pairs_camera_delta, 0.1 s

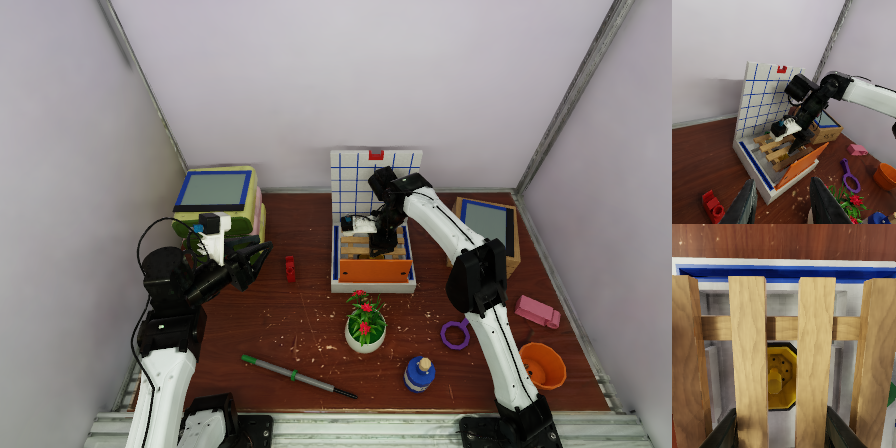R 103 58 963, -26 58 77, 1 -79 61, 54. L -151 40 686, 67 -51 54, 72 28 -64, 37. Camera 883, -1 -63 -78

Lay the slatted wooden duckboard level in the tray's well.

R: position x=+2 y=+10 z=+3 rotation rx=-1.9 ry=+0.7 rz=-0.6 grip=-11 | L: position x=-15 y=+1 z=+17 rotation rx=+4.3 ry=-8.9 rz=+5.9 grip=+1
